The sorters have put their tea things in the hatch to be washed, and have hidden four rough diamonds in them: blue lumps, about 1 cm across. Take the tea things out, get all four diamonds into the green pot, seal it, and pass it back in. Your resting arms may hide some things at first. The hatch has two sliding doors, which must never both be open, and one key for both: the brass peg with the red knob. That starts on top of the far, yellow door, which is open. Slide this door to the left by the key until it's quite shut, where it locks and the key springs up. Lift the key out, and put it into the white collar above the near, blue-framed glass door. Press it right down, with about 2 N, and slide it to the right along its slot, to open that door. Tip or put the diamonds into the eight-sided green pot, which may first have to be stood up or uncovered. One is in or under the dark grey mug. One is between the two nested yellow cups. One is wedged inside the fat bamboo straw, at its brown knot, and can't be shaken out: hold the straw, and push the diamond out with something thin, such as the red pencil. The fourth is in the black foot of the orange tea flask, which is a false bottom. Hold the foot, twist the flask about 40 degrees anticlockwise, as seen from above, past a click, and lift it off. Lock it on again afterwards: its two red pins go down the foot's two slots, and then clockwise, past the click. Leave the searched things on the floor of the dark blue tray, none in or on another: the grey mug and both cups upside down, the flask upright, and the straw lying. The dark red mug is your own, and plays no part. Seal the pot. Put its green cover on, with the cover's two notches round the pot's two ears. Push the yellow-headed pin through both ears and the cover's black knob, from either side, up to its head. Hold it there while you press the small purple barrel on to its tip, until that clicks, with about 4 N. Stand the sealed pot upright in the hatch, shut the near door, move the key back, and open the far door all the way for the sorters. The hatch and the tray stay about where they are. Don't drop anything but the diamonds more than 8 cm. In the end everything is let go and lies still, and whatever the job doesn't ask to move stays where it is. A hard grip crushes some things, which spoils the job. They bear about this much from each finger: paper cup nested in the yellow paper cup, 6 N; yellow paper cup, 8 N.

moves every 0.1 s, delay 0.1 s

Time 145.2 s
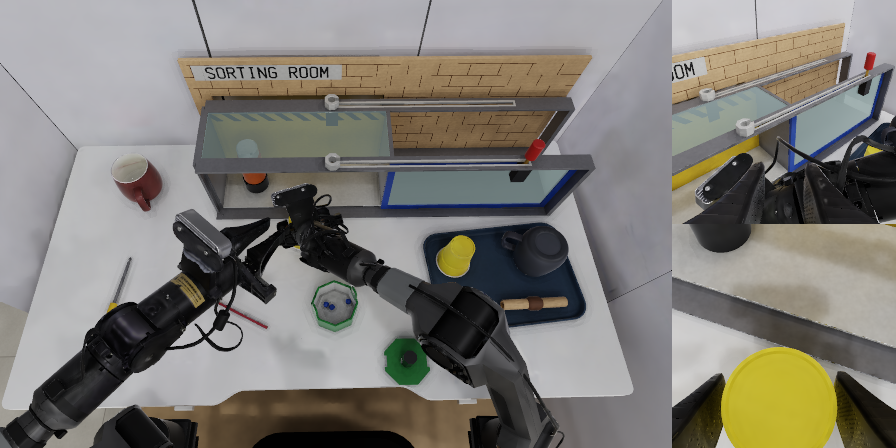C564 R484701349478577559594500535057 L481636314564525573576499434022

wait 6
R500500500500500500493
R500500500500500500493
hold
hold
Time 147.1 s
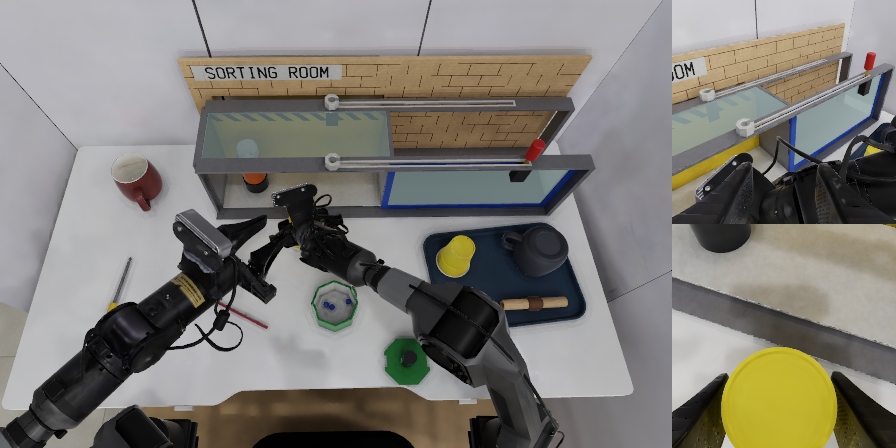C564 R484701349478577559594500535052 L481636314564525573576499434035

R543473480499505499500 L500500500500500500511
R564479476498508499500 L508508511499498495500
R576486476498510499500 L516515522497497491500
R582494473498511499500 L518532541496491486500
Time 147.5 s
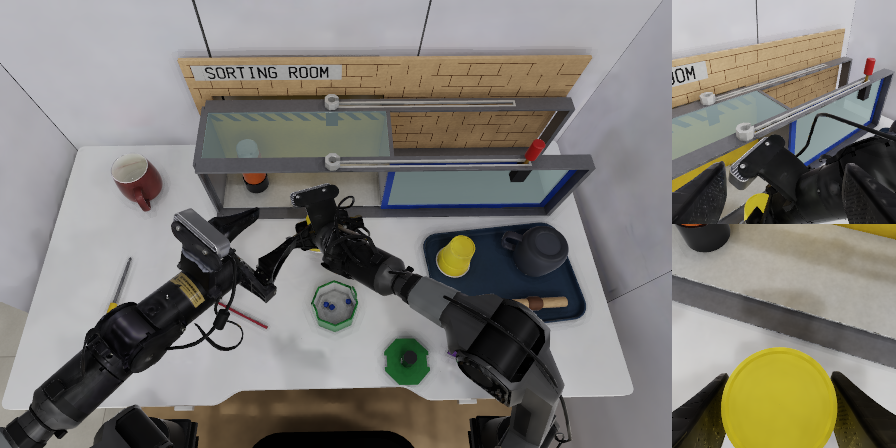C564 R497691342480577560595500531052 L481635315564522574576497435065

R581498470498510499500 L517550555494486485500
R578498465499510500500 L503559563495479487500
R577498462499511500500 L491562565496474490500
R575497460499513500500 L479561562498471495500
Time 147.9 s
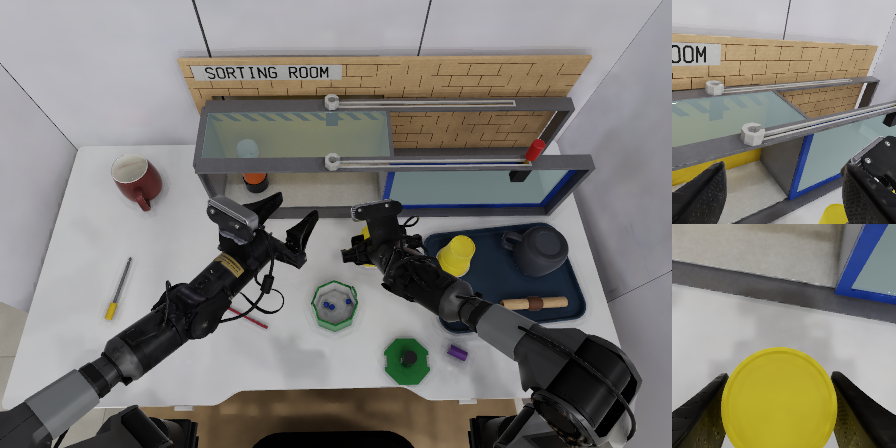C564 R523689332488578561598500520052 L487649331556517581583481447065

R574497458499515499500 L473563558499470499500
R575500455499517499500 L466567552499469504500
R576503453499518498500 L462567547500468507500
R575509451498519498500 L457566539501468511500
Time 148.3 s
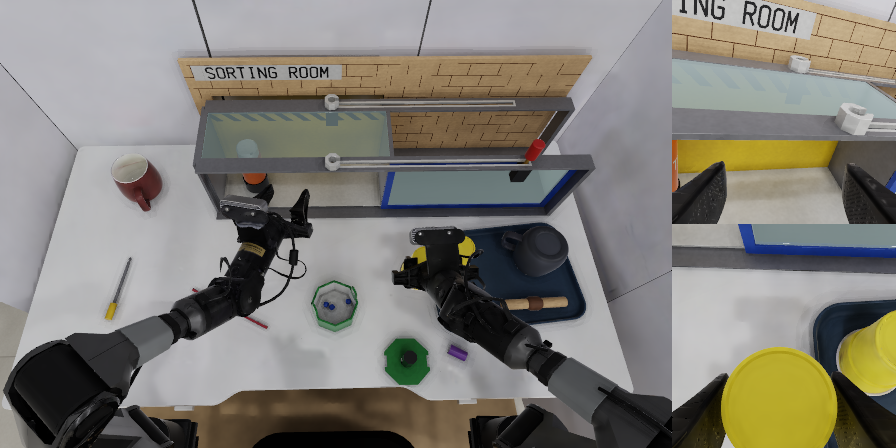C564 R546687319497578563600501504052 L480670350527518595595479476065

R573514449498520498500 L453567532501468513500
R571514472498526499500 L454563528501472514500
R570512495498531499500 L456558527501476514500
R563508516498532499500 L468542528501485510500
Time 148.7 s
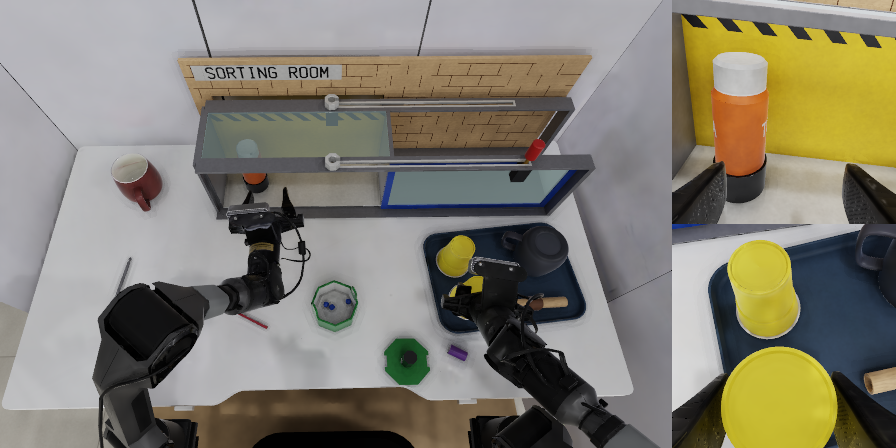C564 R566688307509578562599500485052 L468689360497518598599490505065

R556507526499529499500 L479528529500492506500
R537510534500522499500 L489515519500497503500
R522513538501517499500 L495508510
R510520528500510500500 L498507503
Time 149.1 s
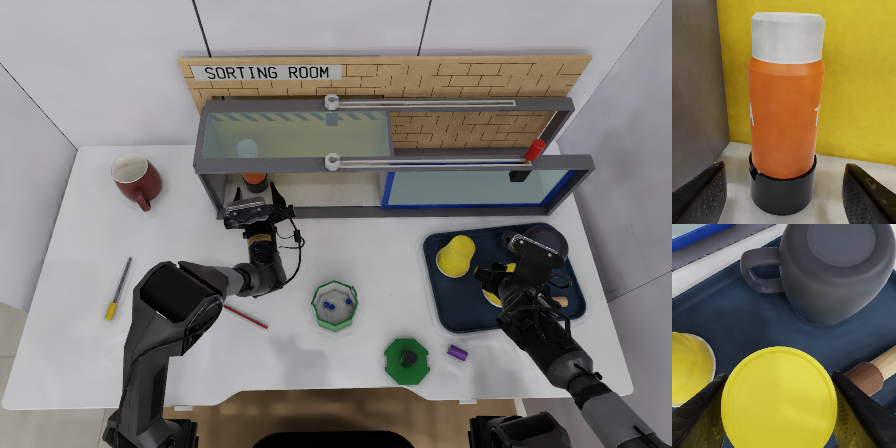C564 R586691315532578553587498451052 L459699369482515597598497519065

R505523518500506500500 L500506500
R503523507 L500506500
R502521502 L500506500
R503516497 L500505500
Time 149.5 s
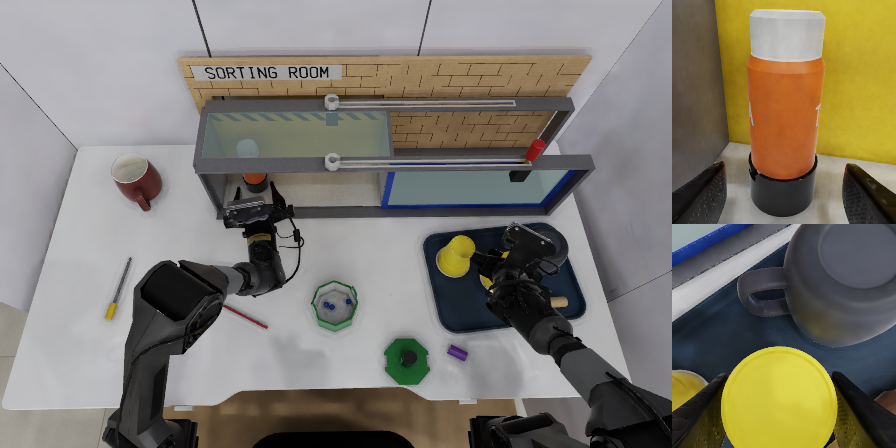C564 R587697322535578553584499446052 L459700369482515597598498518065

R503511495 L500503500
R503508495
R502507494
R502507494
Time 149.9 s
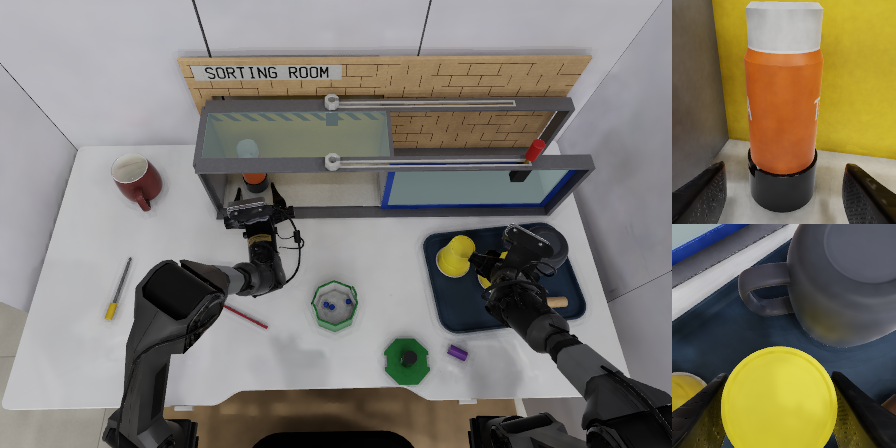C564 R587698322534577553584500445052 L459700369482516597598499518065

R503507494
R502506495
R502504497
R501502499
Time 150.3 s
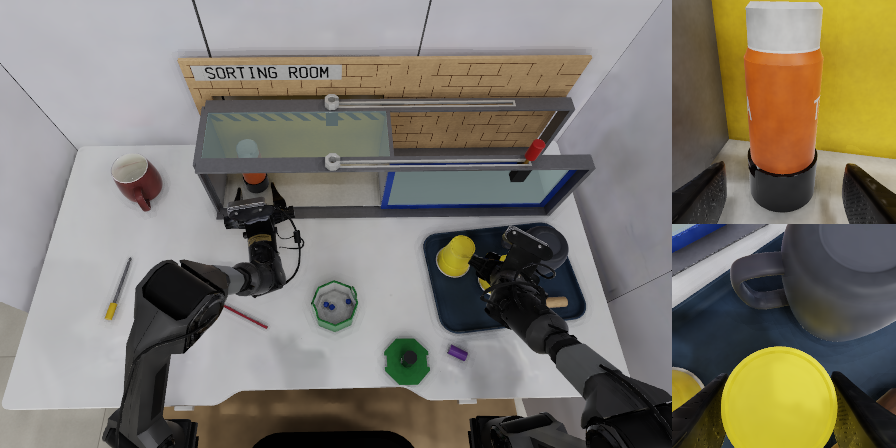C564 R588700321535578552584499445052 L459700369482516597598499518065

hold
hold
hold
hold
R500499500500500500520 L499501506
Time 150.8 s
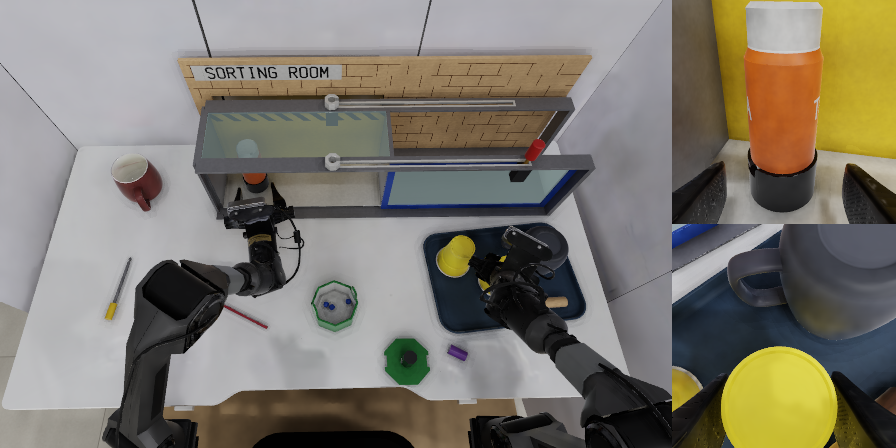C564 R588700321535578552584499445052 L459700369482516597598499518065

R500499500500500500520 L497501512
R501499500500500500512 L495501521
L494501528
R498493496 L495500527
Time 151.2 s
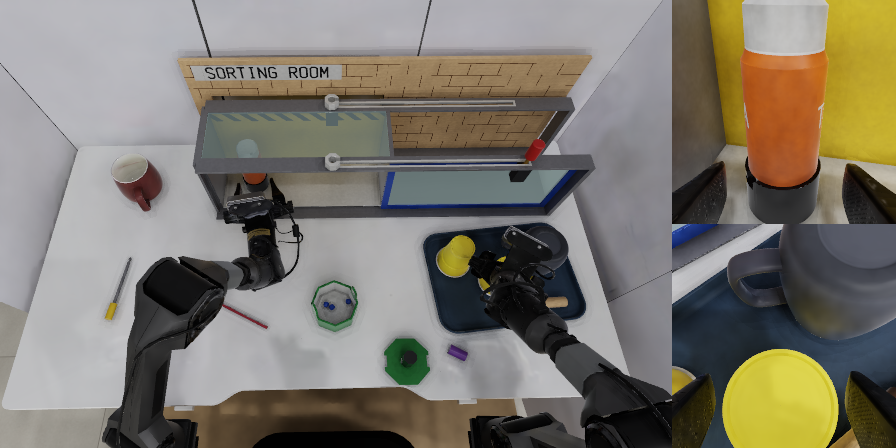C564 R588700321535578552584499445071 L458701374482516597598499518065

R494487492 L495501524
R490475486 L497500517
R487464484 L498500513
R490460489 L499500507
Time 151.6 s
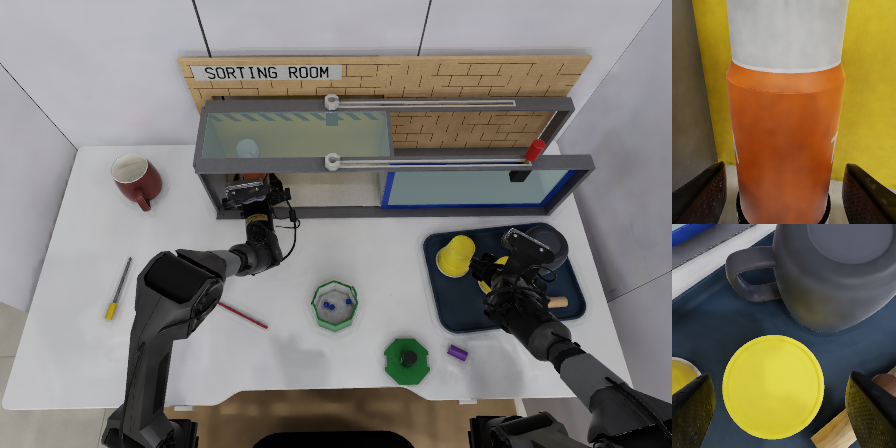C564 R587696318536578551583498444072 L457701381482516597598499518065

R494460495 L500500504
R496474499
R496485500
R496493501
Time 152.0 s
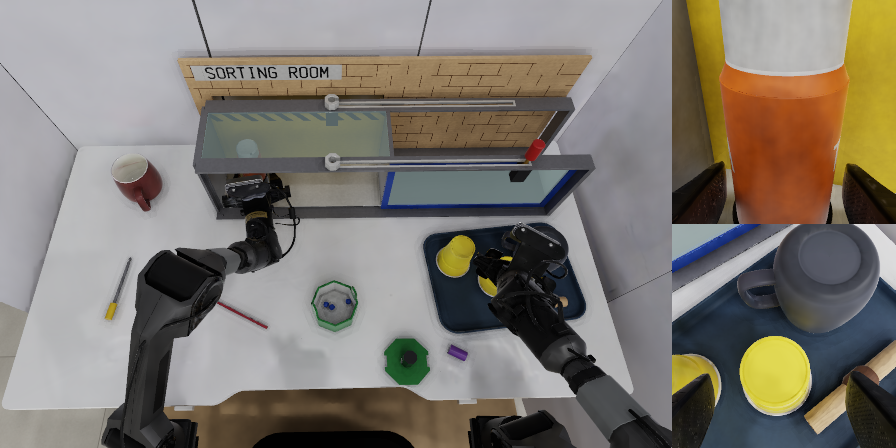C564 R585687316537578550583498444072 L457702382482516597598499518065

R496494502
R496494502
R496494502
R497495502
